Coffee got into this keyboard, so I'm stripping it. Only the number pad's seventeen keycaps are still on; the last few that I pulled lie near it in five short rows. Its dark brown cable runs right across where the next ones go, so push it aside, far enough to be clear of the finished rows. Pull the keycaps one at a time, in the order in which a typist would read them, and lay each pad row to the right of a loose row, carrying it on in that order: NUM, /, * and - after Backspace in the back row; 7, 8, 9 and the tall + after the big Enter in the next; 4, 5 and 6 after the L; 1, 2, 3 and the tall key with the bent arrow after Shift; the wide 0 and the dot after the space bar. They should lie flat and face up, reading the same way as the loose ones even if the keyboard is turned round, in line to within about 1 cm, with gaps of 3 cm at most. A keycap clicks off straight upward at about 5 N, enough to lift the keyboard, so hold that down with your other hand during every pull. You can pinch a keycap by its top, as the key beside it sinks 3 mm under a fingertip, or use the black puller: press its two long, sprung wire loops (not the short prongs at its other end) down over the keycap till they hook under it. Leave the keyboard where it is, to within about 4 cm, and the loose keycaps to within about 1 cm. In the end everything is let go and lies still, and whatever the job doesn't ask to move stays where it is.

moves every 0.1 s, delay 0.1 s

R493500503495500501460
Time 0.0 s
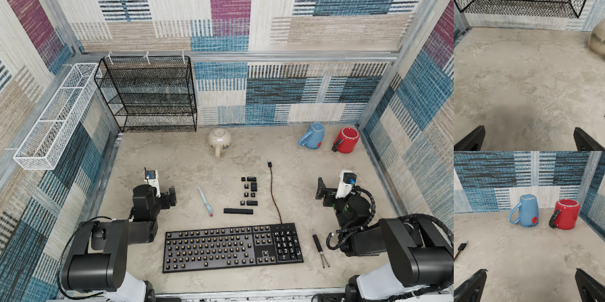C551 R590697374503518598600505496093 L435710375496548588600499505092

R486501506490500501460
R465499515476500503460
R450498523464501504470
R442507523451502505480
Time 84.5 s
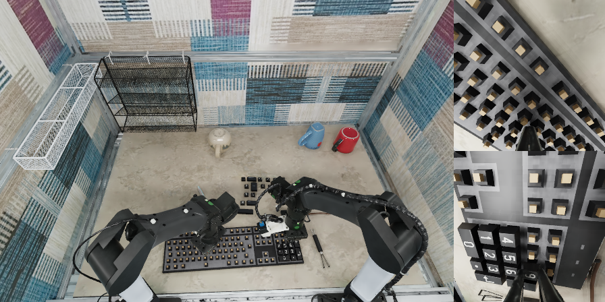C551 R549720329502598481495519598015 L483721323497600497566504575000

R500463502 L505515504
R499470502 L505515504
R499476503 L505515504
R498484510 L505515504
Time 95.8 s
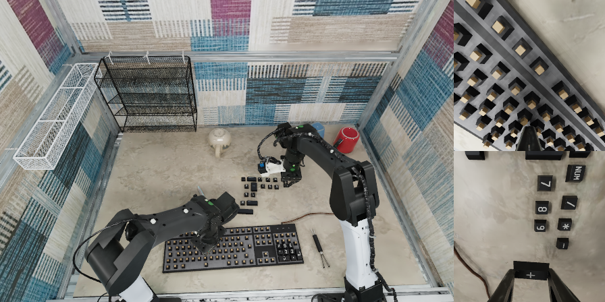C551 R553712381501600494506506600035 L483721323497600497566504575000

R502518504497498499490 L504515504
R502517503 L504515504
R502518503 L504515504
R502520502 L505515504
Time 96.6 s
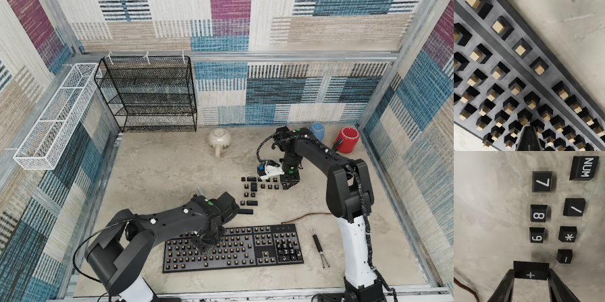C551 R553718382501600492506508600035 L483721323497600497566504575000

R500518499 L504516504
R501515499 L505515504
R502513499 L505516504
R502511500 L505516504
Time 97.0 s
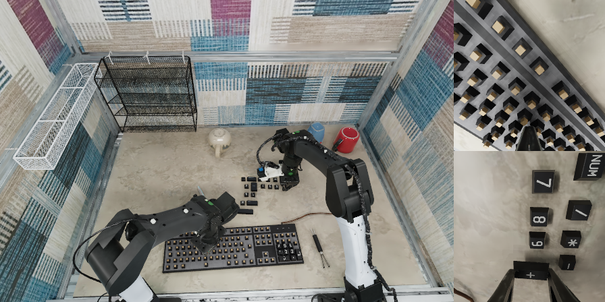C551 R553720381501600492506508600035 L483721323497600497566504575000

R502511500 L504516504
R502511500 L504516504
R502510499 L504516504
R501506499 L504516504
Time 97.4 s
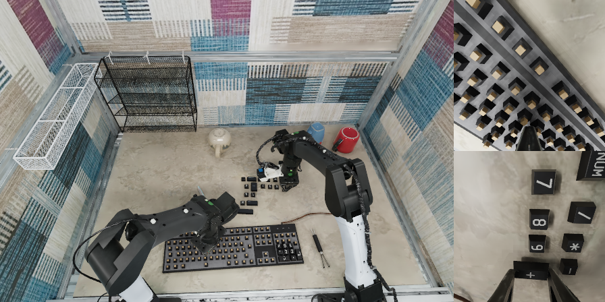C551 R553722381502600491506509599035 L483721323497600497566504575000

L505516504
L505516504
L504516504
R500500500500500500514 L504516504
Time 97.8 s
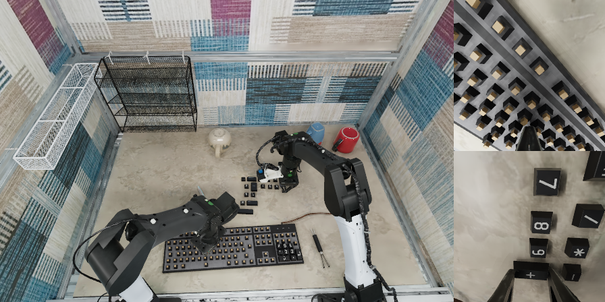C551 R553723381502600491505509599035 L483721323497600497566504575000

R500500500500500500507 L504516504
R500500500500500500506 L505516504
L504516504
L504516504
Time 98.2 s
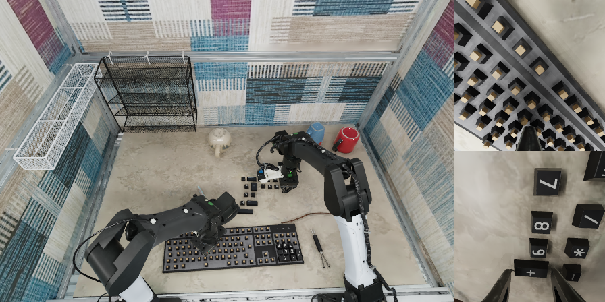C551 R553723381502600491505509599042 L483721323497600497566504575000

L505516504
L504516504
R500490501 L504516504
R500481501 L504516504
R498468493499500500500 L505516504
R496458485498499500500 L504516504
R491458459497498500485 L504516504
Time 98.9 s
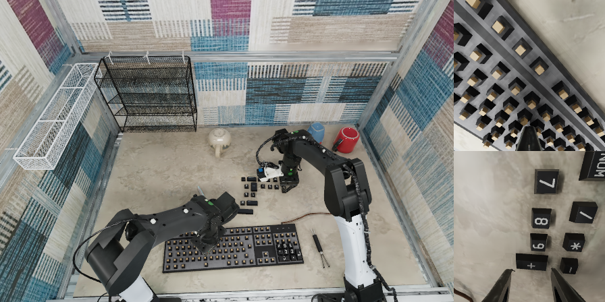C551 R553721381502599489505511599042 L483721323497600497566504575000

R485456438498497501485 L504516504
R479462422498497502492 L504516504
R476471421499498502500 L504516504
R477485425499499503500 L505516504
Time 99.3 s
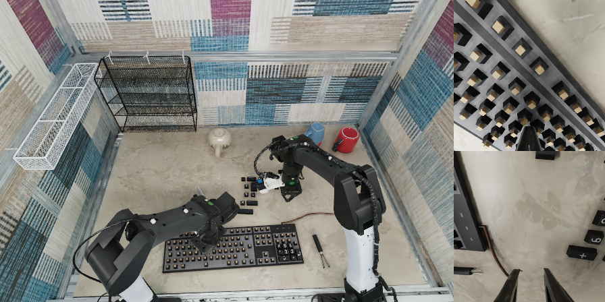C551 R550712361505599484499516599027 L483721323497600497566504575000

R477493427498501503500 L504516504
R476496428499501504500 L505516504
R474496428501502505500 L504516504
R478497445502503505500 L504516504
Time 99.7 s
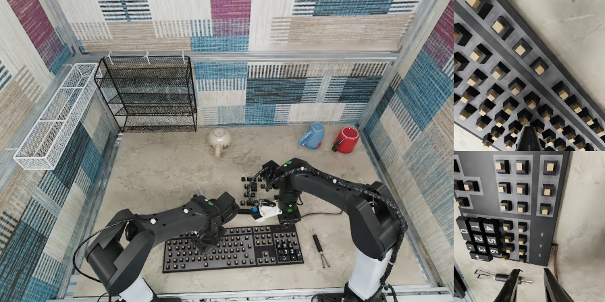C551 R546711339508598480494520598027 L483721323497600497566504575000

R482498462502504505500 L505516504
R487502484502506505500 L505516504
R491506494501506504500 L504516504
R493507498501505504500 L504516504
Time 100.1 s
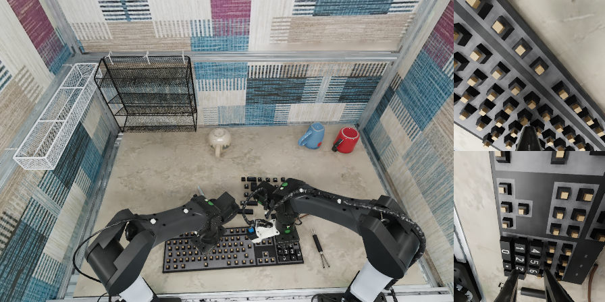C551 R542713323507598481492519598027 L483721323497600497566504575000

R492507499501503504500 L504516504
R493508499501502504500 L504516504
R493508499500502503500 L505516504
R494507499500502503500 L505516504
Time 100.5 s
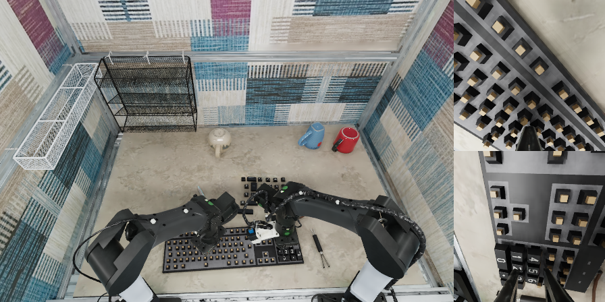C551 R541716323506598482494518598027 L483721323497600497566504575000

R494507500499502502500 L504516504
R495506499 L504516504
R495505499 L504515504
R496504499 L504515504
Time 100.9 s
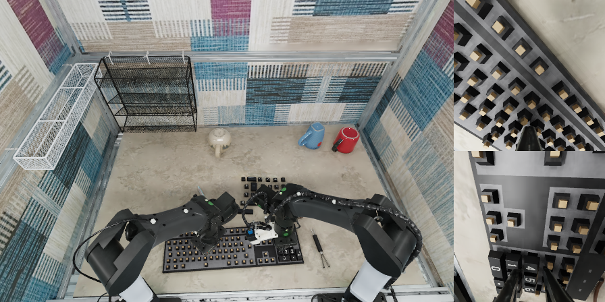C551 R541719323505598483494518598027 L483721323497600497566504575000

R497503499 L505515504
R497502499 L504515504
R496501499 L505515504
R496501499 L505515504
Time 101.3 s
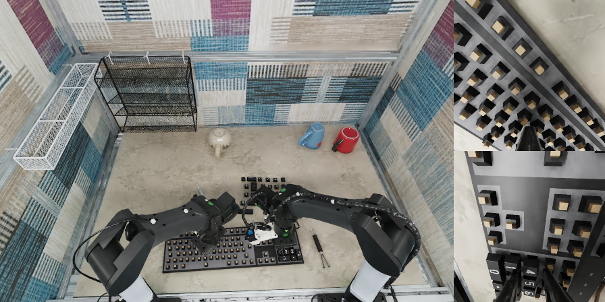C551 R541719323505598482494518598027 L483721323497600497566504575000

R496501499 L504515504
R497501499 L504515504
R497500500 L505515504
L505515504
L505515504
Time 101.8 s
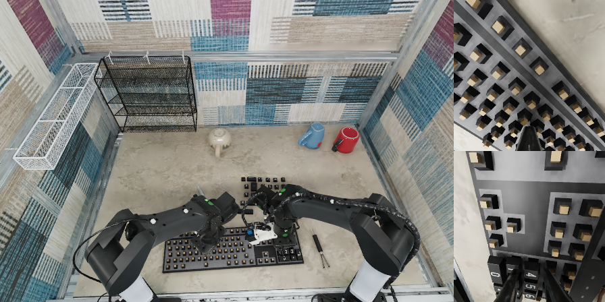C551 R540720323504598481495519598027 L483721323497600497566504575000

L504515504
L505515504
L504515504
R500500500501500500473 L504515504
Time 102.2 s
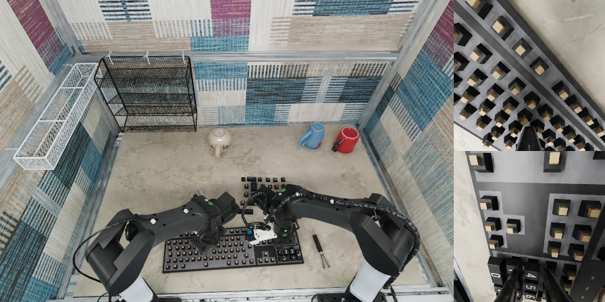C551 R540720323503598481495519598027 L483721323497600497566504575000

R500500500501500500473 L505515504
R501499500500500500486 L504516504
R501499500500500500486 L504516504
R501499500500500500486 L504517504
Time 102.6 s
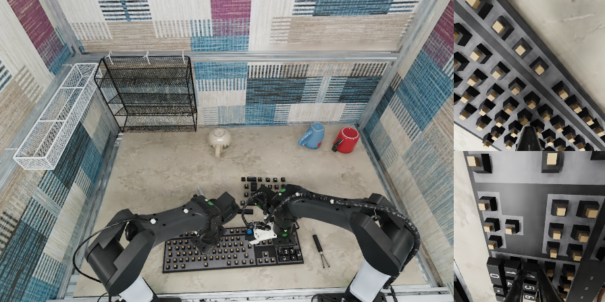C551 R540720323503598482495518598015 L483721323497600497566504575000

R500495500 L504517504
R500491501 L504517504
R500482501 L504518504
R500473501 L504518504
R500465501 L504518504
R500461501 L504518504
R502465499 L504518504
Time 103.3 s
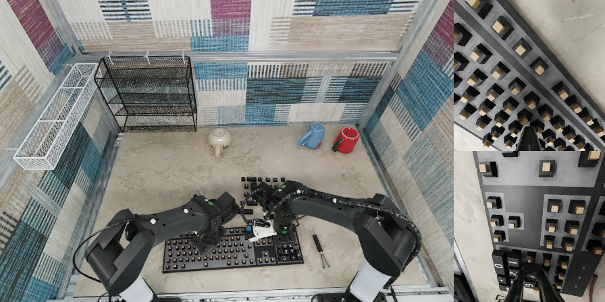C551 R539715324503598482495518598015 L483721323497600497566504575000

R504469497 L504518504
R503478503 L504518504
R502483511 L504518504
R497487532500501500490 L505518504
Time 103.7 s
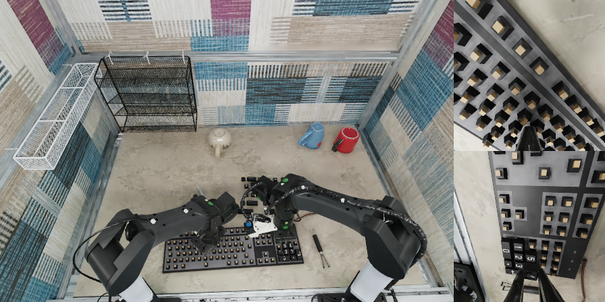C551 R538708325503598482495518598015 L483721323497600497566504575000

R494492550500502499490 L504518504
R492498562500502499490 L504518504
R492500563 L504518504
R493502561500500498490 L504517504
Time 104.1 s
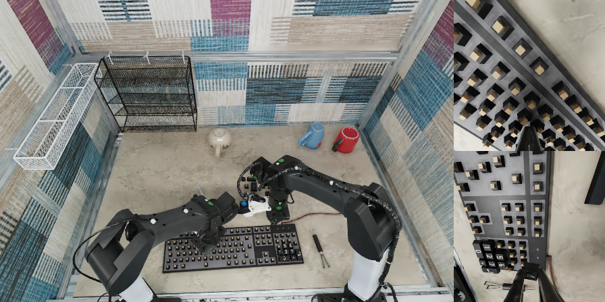C551 R535707342500599483501517599015 L483721323497600497566504575000

R494503560 L504517504
R495508559499500497490 L504517504
R496511559499500497490 L504517504
R500514543498500497490 L504517504
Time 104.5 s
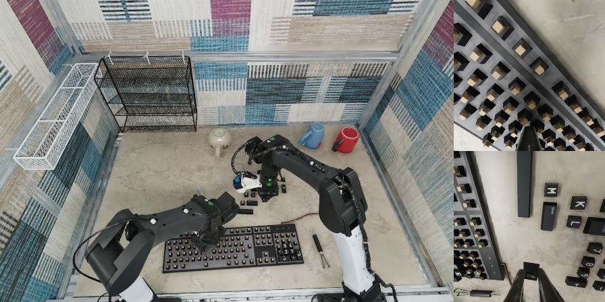C551 R530709361499599485504515599015 L483721323497600497566504575000

R504517528497499497490 L504517504
R507514508497498496490 L504517504
R506511501498497497490 L504517504
R505509498499497498490 L504516504
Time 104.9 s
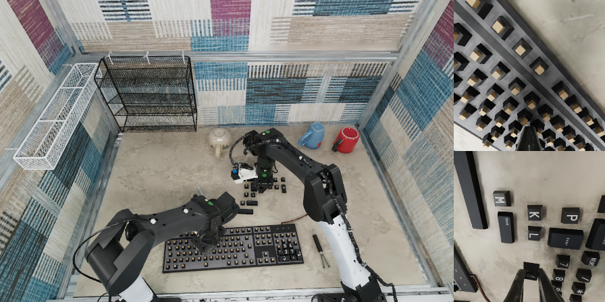C551 R529716374499599484506516598015 L483721323497600497566504575000

R505511499499498498490 L504516504
R504512499 L504516504
R502511501 L504516504
R502512499 L504516504
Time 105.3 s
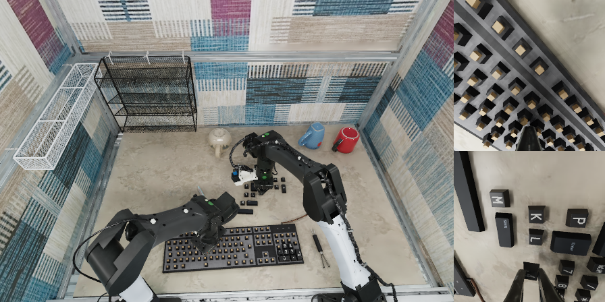C551 R529719374500598483506517598015 L483721323497600497566504575000

R501511500 L505516504
R502511499 L504516504
R502509500 L504515504
R503508499 L504515504
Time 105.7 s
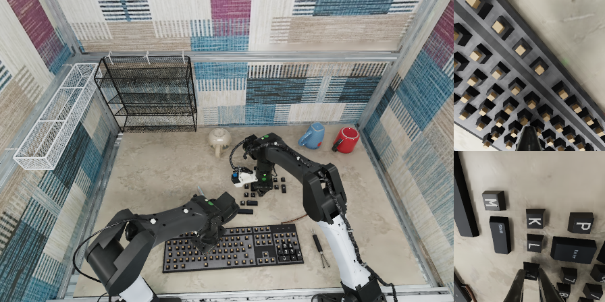C551 R529722374500599483506517598015 L483721323497600497566504575000

R503506499 L504515504
R503504499 L504515504
R503503499 L504515504
R503503499 L505515504
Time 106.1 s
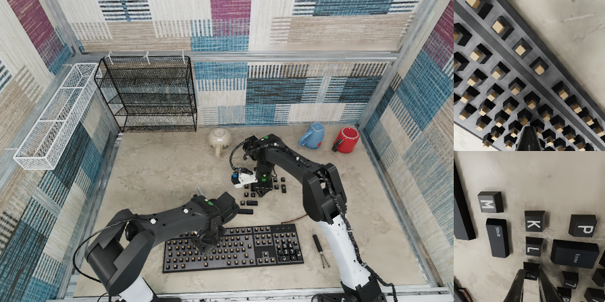C551 R529723374500599483506517598015 L483721323497600497566504575000

R503503499 L504515504
R503502499 L504515504
R503502499 L504515504
R502501499 L504515504
L505514504
L504515504
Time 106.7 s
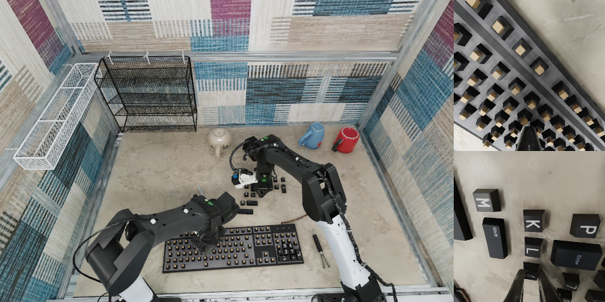C551 R529724374501599483506517598015 L483721323497600497566504575000

L504515504
L504514504
L505514504
L504514504
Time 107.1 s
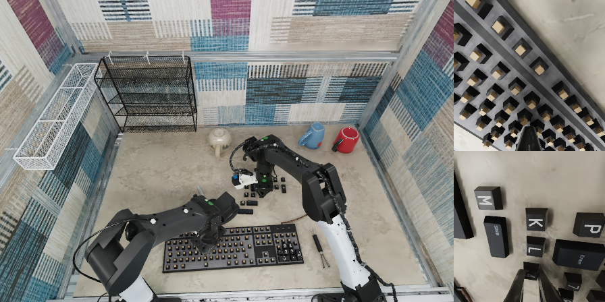C551 R530724373502598483505517598015 L483721323497600497566504575000

L504514504
L504514504
R499499501501500500514 L504514504
R499499501501500500507 L504514504
R499499501501500500505 L504514504
L505514504
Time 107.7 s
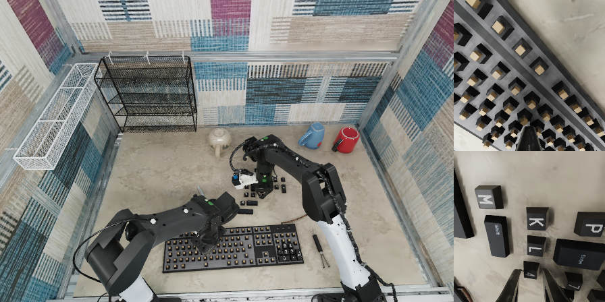C551 R530724373502598482505517598023 L483721323497600497566504575000

L504515504
L504515504
L504515504
R499490502 L505515504
R499481504 L505515504
R502469495 L504515504
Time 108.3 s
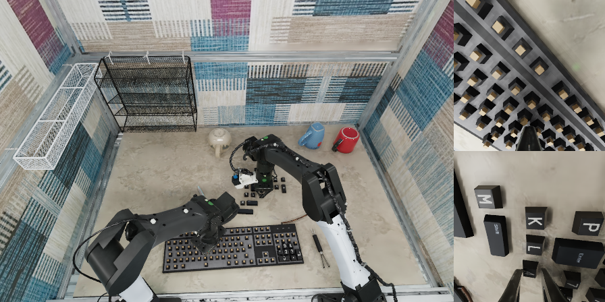C551 R530722374502599484505516599022 L483721323497600497566504575000

R506464484498499499500 L504515504
R515467458496498498505 L504515504
R519464440498497499505 L504515504
R521468429500496501500 L504515504
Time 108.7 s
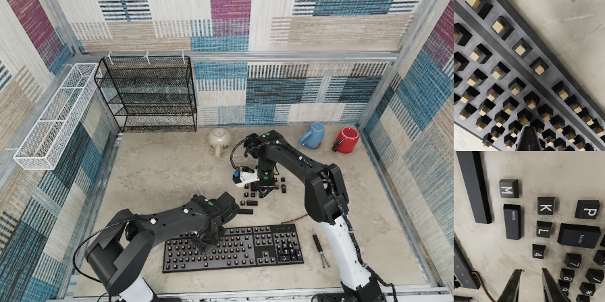C551 R532716368504598480505520598024 L483721323497600497566504575000

R516476435504496504500 L504515504
R514490440504497504500 L504515504
R514499441503497503500 L505515504
R513503440503498503500 L504515504
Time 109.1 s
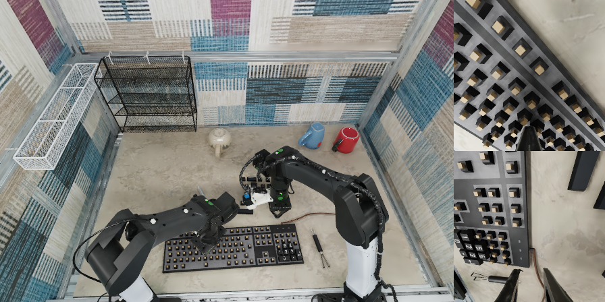C551 R540709344506598479498521598026 L483721323497600497566504575000

R513503439503499504500 L504515504
R509503453503500504500 L504515504
R505504468502501505500 L505515504
R499509486502502504500 L504516504
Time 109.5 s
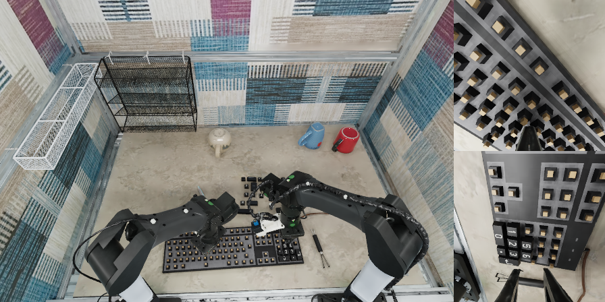C551 R545710326507598481493519598026 L483721323497600497566504575000

R498513492500503503500 L504516504
R496514496500503503500 L504516504
R497515497500502503500 L504516504
R498515496 L504516504
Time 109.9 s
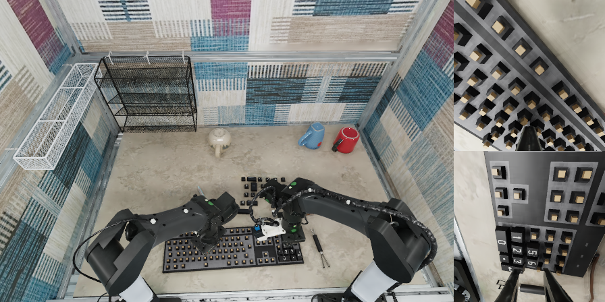C551 R546713324505598483494518598026 L483721323497600497566504575000

R498515496 L504516504
R498513497 L504516504
R498513497 L504516504
R499511496 L504516504
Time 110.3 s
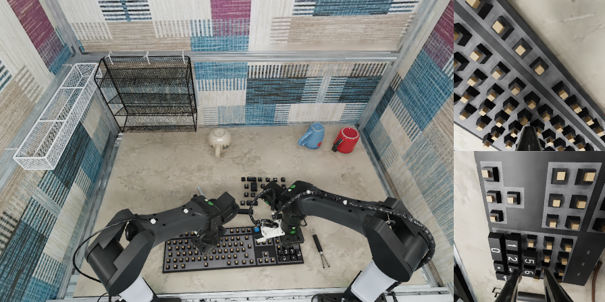C551 R545716324504599484494517598026 L483721323497600497566504575000

R500510496 L504516504
R500509496 L504516504
R500509496 L504516504
R501508495498502500500 L504516504
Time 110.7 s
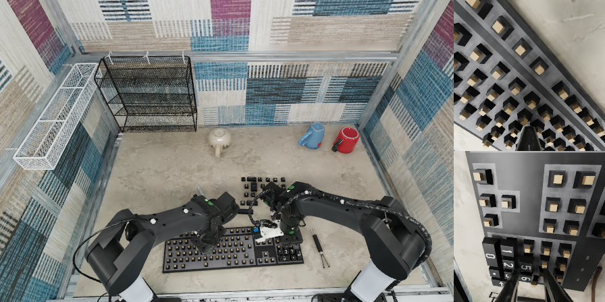C551 R545718325504599484494516598026 L483721323497600497566504575000

R502506494498502500500 L504517504
R502505494498502500500 L504517504
R502505494497502500500 L505517504
R502505494498502500500 L505517504
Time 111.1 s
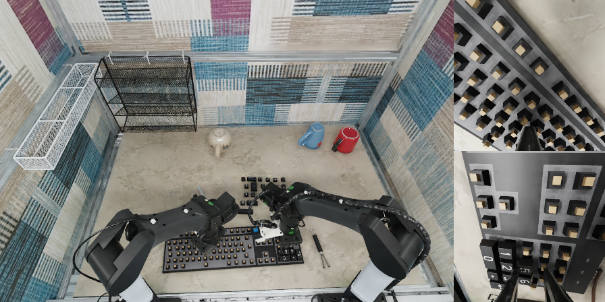C551 R545718325504599484494516598026 L483721323497600497566504575000

R501504495 L504517504
R500502497 L504517504
R500501498 L504517504
R500500498 L504517504
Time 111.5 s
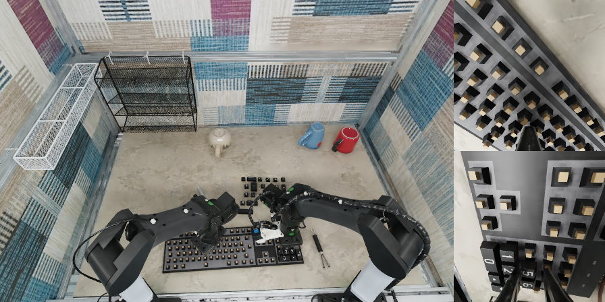C551 R545719324504599483495517598026 L483721323497600497566504575000

L504517504
R500500498 L504517504
L504517504
L504517504
L504517504
L504517504
L504517504
L504517504
L504517504
L505516504
L504516504
L504516504
R500500499499500500474 L505516504
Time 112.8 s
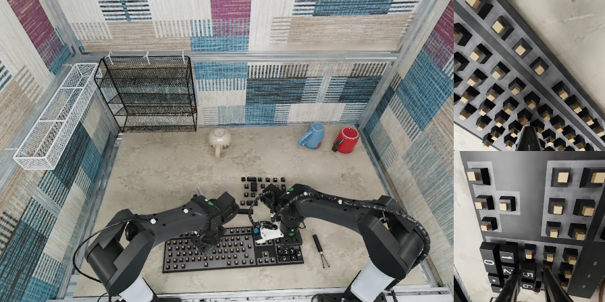C551 R545720324503599483495517598026 L483721323497600497566504575000

R500500499499500500474 L504516504
R501499501500499500486 L504516504
R501499501500499500486 L504516504
R501499501500500500486 L504517504
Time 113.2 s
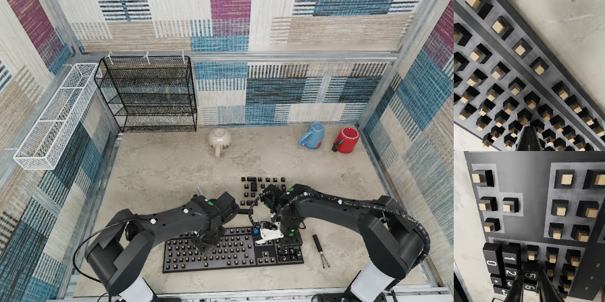C551 R545720323503598482495518598015 L483721323497600497566504575000

R500495501 L504517504
R500491501 L504517504
R500482501 L504517504
R500474501 L504518504
R500465501 L504518504
R500461501 L504518504
R501466503 L504518504
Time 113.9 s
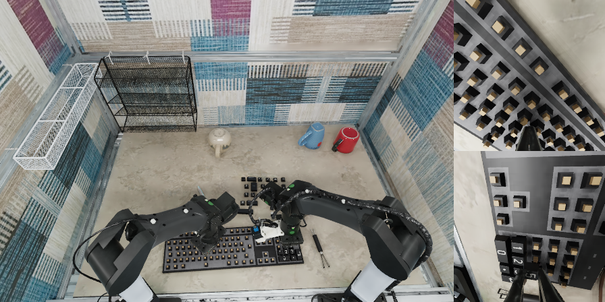C551 R545714323503598479496521598015 L483721323497600497566504575000

R501471504503499500490 L504518504
R500480512503500500490 L504518504
R498485520504500500490 L504518504
R494489542505501500490 L504518504
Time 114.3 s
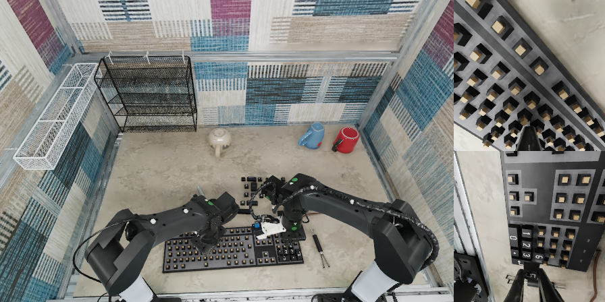C551 R544707323503598478496522598015 L483721323497600497566504575000

R493494559504502500490 L504518504
R492499572504502499490 L504518504
R493501574504501499490 L504517504
R494503572504500499490 L504517504
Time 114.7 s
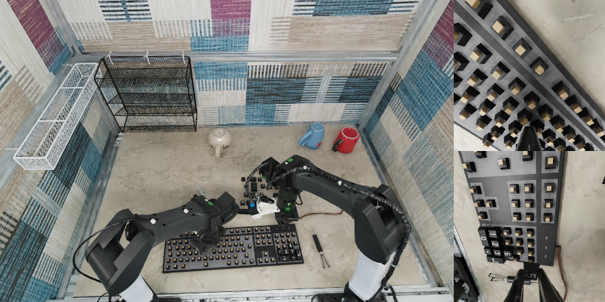C551 R541706339500598478501521598015 L483721323497600497566504575000

R496505571504500498490 L504517504
R497509570503500497490 L504517504
R498512569503500497490 L504517504
R501516553503499497490 L504517504
